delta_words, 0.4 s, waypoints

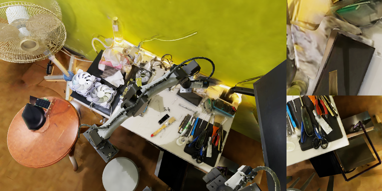R 288 707 -61, 33 88 33, 68 2 -73, 93. L 278 939 391, 52 85 -6, -19 4 -98, 7. Camera 1020, 0 93 36, 100 0 0

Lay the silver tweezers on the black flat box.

R right 0 tipaway 0 open 1 L right 10 down 35 away 1 tipnear 3 cw 5 tipright 1 close 5
